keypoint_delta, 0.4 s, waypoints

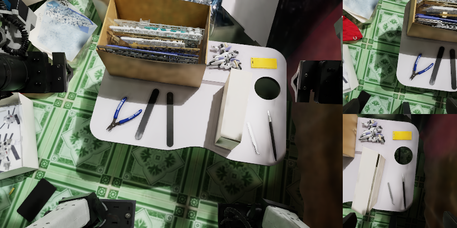R 273 415 202, 3 88 47, 100 -1 -5, 94. L -258 415 229, 2 88 48, 100 -1 -3, 94. Camera 729, -2 95 32, 100 2 0

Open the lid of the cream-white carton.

R503539522497485486397518492 L518540502455497507545494506
